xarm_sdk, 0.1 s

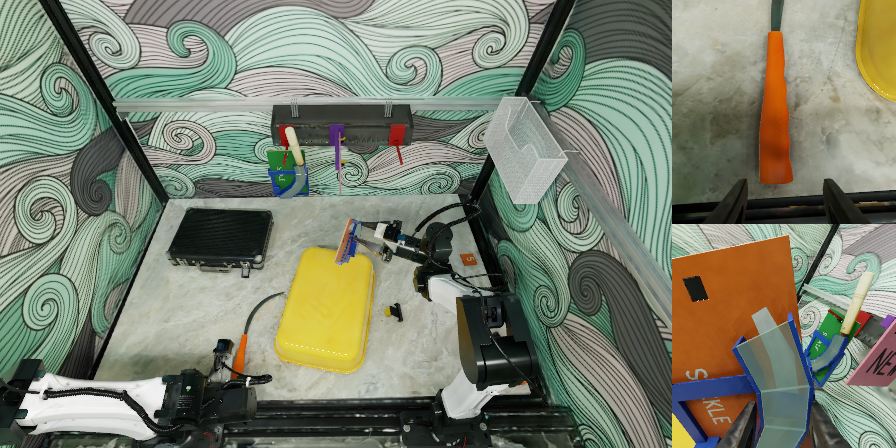R 383 -119 270, 35 94 6, 82 -33 47, 34. L 88 193 52, 48 -3 -88, -4 -100 1, 51. Camera -126 -55 908, 64 0 -77, -1 -100 0
right.set_servo_cartesian([383.0, -119.3, 270.0, 82.8, -61.7, 165.9])
right.set_gripper_position(320)
left.set_servo_cartesian([88.3, 193.0, 52.4, 179.0, -28.4, -1.8])
left.set_gripper_position(481)

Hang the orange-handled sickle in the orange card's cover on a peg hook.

right.set_gripper_position(0)
left.set_servo_cartesian([90.2, 194.7, 53.3, 179.6, -29.1, -1.8])
left.set_gripper_position(486)
